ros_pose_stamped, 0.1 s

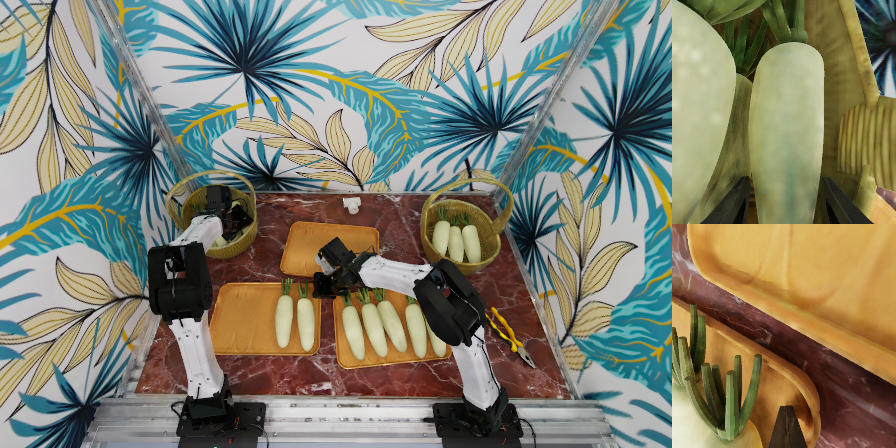R 316 93 19, 4 57 -82, 23 -81 -54, 0. L 545 343 70, 61 -6 -79, 50 -74 44, 50. Camera -100 37 889, 62 0 -79, 0 -100 1
right_pose: {position: {x: 0.3162, y: 0.0933, z: 0.0189}, orientation: {x: -0.949, y: -0.103, z: -0.053, w: 0.292}}
right_gripper: {position: 0.0000}
left_pose: {position: {x: 0.5445, y: 0.3435, z: 0.0698}, orientation: {x: 0.887, y: 0.328, z: 0.291, w: 0.141}}
left_gripper: {position: 0.0505}

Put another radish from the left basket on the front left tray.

right_pose: {position: {x: 0.3063, y: 0.0781, z: -0.0047}, orientation: {x: -0.962, y: -0.094, z: -0.028, w: 0.255}}
left_pose: {position: {x: 0.5446, y: 0.3443, z: 0.0674}, orientation: {x: 0.887, y: 0.329, z: 0.293, w: 0.138}}
left_gripper: {position: 0.0479}
